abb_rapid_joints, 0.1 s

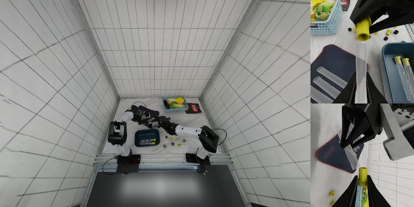R joints 60 97 58 13 16 -70, 321 71 164, 72 55 -43, 46 8 88, 21. L joints -5 99 65 -46 49 76, 319 150 112, 5 -76 -65, -100 -8 1, 18. Camera -126 69 923, 64 0 -76, -1 -100 0
T_ROB_R: MoveAbsJ [60.5,97.3,57.8,12.9,15.9,-70.2], vmax, fine, tool0;
T_ROB_R: g_MoveTo 20.9;
T_ROB_L: MoveAbsJ [-4.6,99.2,65.4,-46.2,48.8,76.2], vmax, fine, tool0;
T_ROB_L: g_MoveTo 18.1;

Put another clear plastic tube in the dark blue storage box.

T_ROB_R: MoveAbsJ [60.6,98.9,58.1,12.4,16.6,-70.0], vmax, fine, tool0;
T_ROB_R: g_MoveTo 5.6;
T_ROB_L: MoveAbsJ [-4.8,99.2,65.5,-46.2,45.7,78.3], vmax, fine, tool0;
T_ROB_L: g_MoveTo 4.9;
